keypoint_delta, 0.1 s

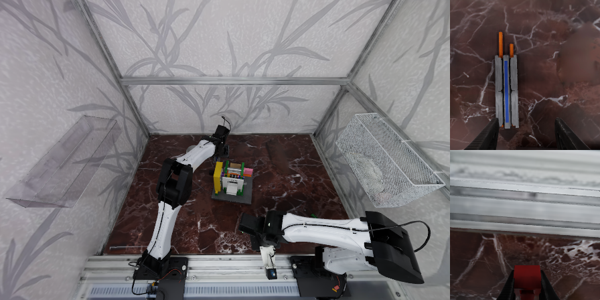R 148 748 125, 1 100 -4, -100 0 -8, 24. L -20 720 573, 11 87 48, 99 -7 -9, 59. Camera 800, 0 77 64, 100 0 0

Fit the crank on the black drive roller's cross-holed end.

R499499501488500499510499501 L498500500504500500495501500
